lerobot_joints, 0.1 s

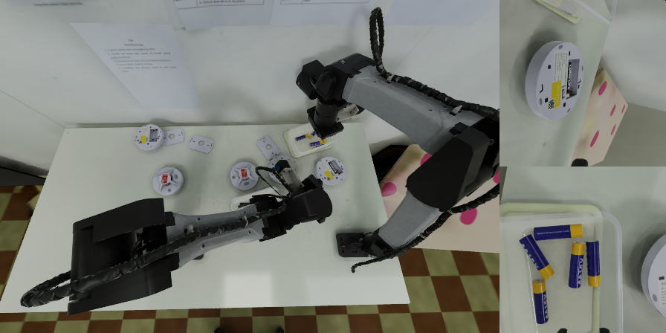R joints 28 117 100 -78 14 101, 344 -169 109, 4 -25 -97, -95 -30 4, 20. L joints -76 100 52 18 -22 -101, 175 -134 120, 55 -68 -48, 28 -39 88, 0. Camera 45 73 627, 34 -1 -94, -1 -100 1
{"right_j1.pos": 28.4, "right_j2.pos": 116.8, "right_j3.pos": 99.8, "right_j4.pos": -78.1, "right_j5.pos": 14.0, "right_j6.pos": 100.9, "right_grip.pos": 21, "left_j1.pos": -75.9, "left_j2.pos": 100.3, "left_j3.pos": 51.9, "left_j4.pos": 17.6, "left_j5.pos": -21.7, "left_j6.pos": -100.7, "left_grip.pos": 0}

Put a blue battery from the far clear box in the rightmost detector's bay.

{"right_j1.pos": 30.7, "right_j2.pos": 109.2, "right_j3.pos": 90.8, "right_j4.pos": -63.3, "right_j5.pos": 17.5, "right_j6.pos": 102.1, "right_grip.pos": 22, "left_j1.pos": -75.9, "left_j2.pos": 100.3, "left_j3.pos": 51.9, "left_j4.pos": 17.6, "left_j5.pos": -21.7, "left_j6.pos": -100.7, "left_grip.pos": 0}
